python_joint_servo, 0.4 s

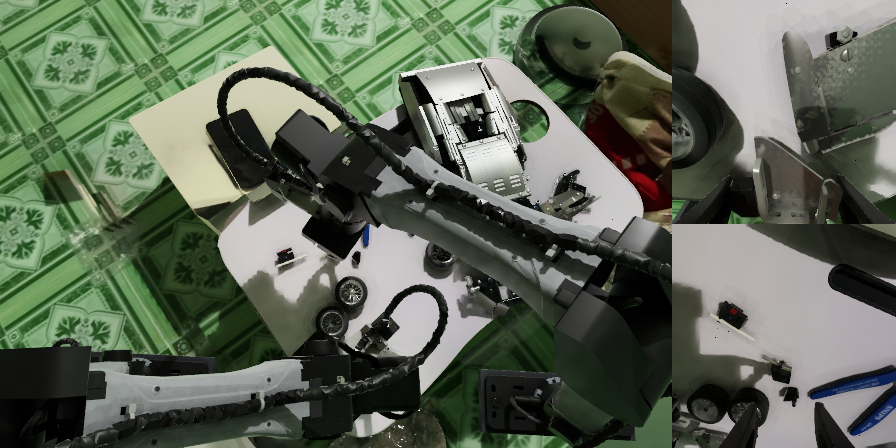R joints 53 112 85 -57 -7 -8, 222 22 75, -4 16 -99, 87 -49 -11, 40. L joints -85 99 55 -46 1 -41, 21 20 16, -1 0 -100, -70 -71 0, 74. Camera 59 -3 728, 26 4 -97, 4 -100 -2
right.servo_j([0.918, 1.954, 1.486, -0.998, -0.129, -0.132])
right.gripper.move(0.040)
left.servo_j([-1.488, 1.731, 0.959, -0.798, 0.009, -0.718])
left.gripper.move(0.074)

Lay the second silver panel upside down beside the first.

right.servo_j([0.938, 2.032, 1.556, -1.112, -0.109, -0.070])
left.servo_j([-1.487, 1.734, 0.960, -0.809, 0.009, -0.717])
left.gripper.move(0.069)
